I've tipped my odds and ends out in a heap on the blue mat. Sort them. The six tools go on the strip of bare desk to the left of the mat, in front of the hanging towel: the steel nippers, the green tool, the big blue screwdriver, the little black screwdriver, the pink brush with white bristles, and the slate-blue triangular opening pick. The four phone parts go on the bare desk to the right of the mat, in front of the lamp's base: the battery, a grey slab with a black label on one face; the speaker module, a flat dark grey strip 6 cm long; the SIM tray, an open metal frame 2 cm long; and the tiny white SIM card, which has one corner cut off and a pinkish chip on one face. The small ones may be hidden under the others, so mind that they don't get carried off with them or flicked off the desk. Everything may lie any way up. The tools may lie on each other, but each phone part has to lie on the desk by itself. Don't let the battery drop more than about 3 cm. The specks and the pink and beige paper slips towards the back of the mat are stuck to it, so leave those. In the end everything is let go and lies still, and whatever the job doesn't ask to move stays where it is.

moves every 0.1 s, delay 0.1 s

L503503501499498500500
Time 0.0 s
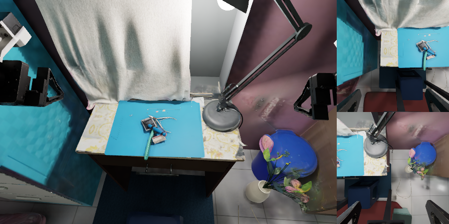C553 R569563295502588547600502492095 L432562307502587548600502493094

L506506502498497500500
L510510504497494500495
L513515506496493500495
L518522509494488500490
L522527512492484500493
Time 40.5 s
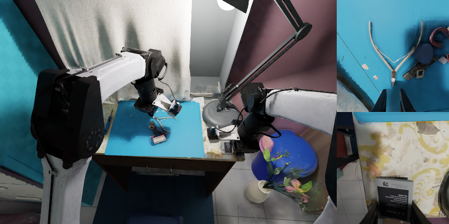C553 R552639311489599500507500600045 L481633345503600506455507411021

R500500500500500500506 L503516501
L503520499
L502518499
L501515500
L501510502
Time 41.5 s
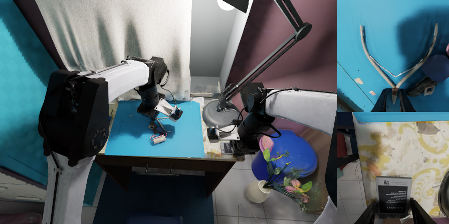C553 R552639311489599500507500600053 L482640345503600506455506411015

L500505501500500500492
L500505500500500500493
L500505500500500500493
L500505500500500500493
L500505500
L500505500
L499505500
L499505499
L499505499
L499505499
L499505499
L499505499
L499504499
L499504499
L499504499
L499505499
L499505499
L499498499
L499491499
L499478499
L499465501
R500494500 L497449501500498500493
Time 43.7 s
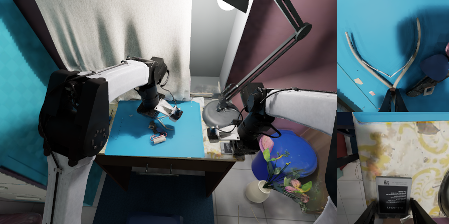C553 R552639311489599500507500600053 L482639345503600506454506411007

R500487500 L495437501501496500493
R500468500 L485442497500489499493
R500451501 L476449493499482499493
R496440502 L458459490498466498493
R491438500 L442462493500453497493
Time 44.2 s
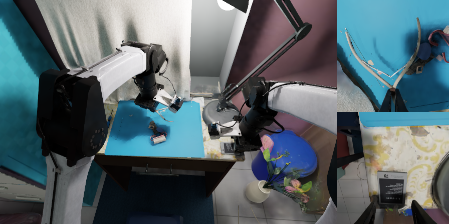C553 R552632312489599500507501600053 L480628345502600504462504408007

R476452500500502501495 L426466493501438496493
R461466500498502501495 L419470492502429496493
R442480505498504502492 L419473495505424495493
R431488512499506503495 L421475497507422496493
R425497517499508503492 L425476499508423496493
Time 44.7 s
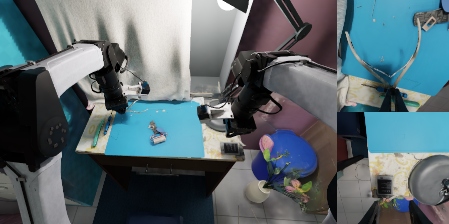C553 R539616317488599504505497600045 L451625341501600500537500407007

R423501520499509503494 L427478500509425497493
R423500522500510502491 L442491501509438497493
R424497524500511502494 L456503501509450499493
R428497522501511502492 L475510504508468500493
R434498520500511502495 L488512509508482501493
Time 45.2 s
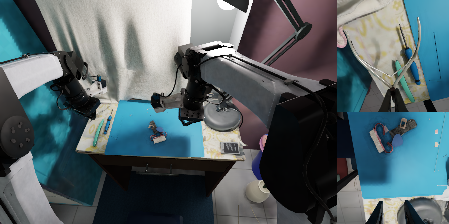C553 R507617327485599505508496600031 L426630337501600503592500461007

R445503514499510501495 L493507513509490501493
R454507512498509500500 L493507512508494502493
R468516507497507498500 L494505510506495502493
R477522504497506497500 L494504509505496501493
R487526501496505497500 L494501507504497501493
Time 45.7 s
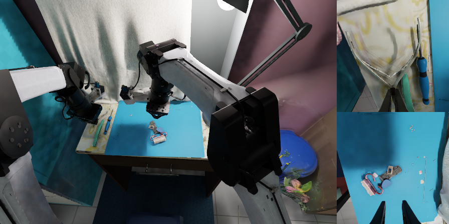C553 R485619334482598506514496599026 L425638338501600507595502470007

R492527501497504497500 L494500506503497501493
R494523502499503497500 L495496505502497501493
R494519503501503498500 L495494505502497502493
R493515504502502499500 L495492504502497502493
R494515504502502499500 L495491504502497502493
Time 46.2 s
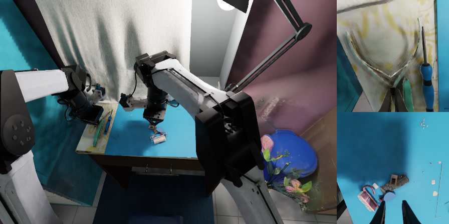C553 R483628333485599501517502599026 L425640339501600508596502470007

R495515503 L494491503502497502493
R496515502 L494491503502497501493
R497512502 L494491503502498502493
R497509501 L494491502502498502493
R497507501 L494491502502498502493
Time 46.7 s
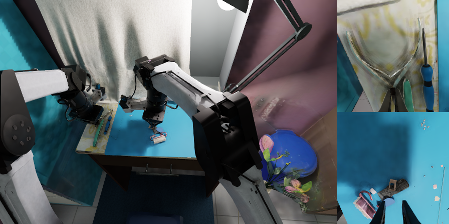C553 R483631334485599501517501599026 L425640339501600509596502471007

R497507501 L494491502501498501493
R497506501 L494491502501498501493
R497506501 L495491502502498501493
R497505501 L495491503502498502493
R497506501 L495491503502498502493
R497506501 L495491502501498501493
R497506501 L494491502501498501493
R497506501 L494491502502498501493
R497506501 L495491503502498502493
R497505501 L496491503502498502493
R497506501 L495491502502498501493
R498505501 L494491502501498501493
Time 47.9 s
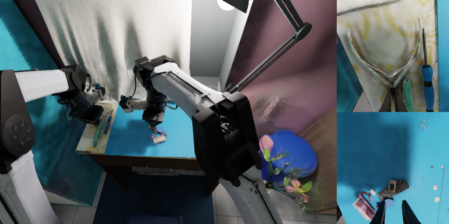C553 R482631334485599502517501598026 L425640339501600509596502471007

R499505501 L494491502501498502493
R500505501 L496491502502498502493
R500505501 L495491503502498502493
R500505501 L494491502502498501493
R500505501 L494491502501498501493
R500504500 L494491502502498501493
R500502500 L495491502502498501493
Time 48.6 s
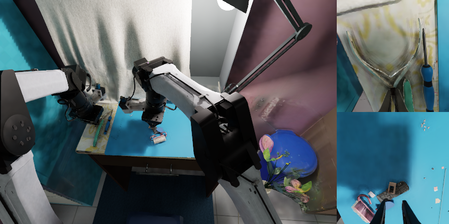C553 R482632334486599502518500598026 L425640339501600509596502471007

L495491502502498502493
L496491502
L495491502
L494491502501498501493
R499503499500502499500 L496495501501499501514
R498508499500505499500 L499500500500500500507
R498512499500505499500 L500500500500500500505
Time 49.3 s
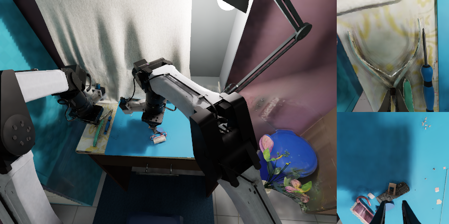C553 R482633334487599503519500598026 L425640339501600509596502471012

R497514499500504499500
R497511501 L498499499
R498510503 L498500499
R499509502 L497499499
R499508502 L498499499
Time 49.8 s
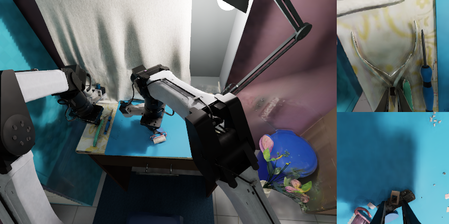C553 R481638333488599503523500597026 L425640339501600509596501471014

R499506501500500500495 L498499499
R500506501499500499495 L497500499
R500506500499500500494 L498500499
R500506500499500500494 L498499499
R500506499499500500494 L498499499
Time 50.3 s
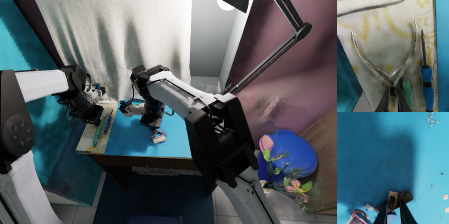C553 R481638334488599504523499597018 L425640339501600509596501471014

R500506498498500500494 L498499499
R500506498498500500494 L497499499
R501506497498500500495 L497499499
R501506497498500499495 L498499499
R501506497498500499495 L498500499
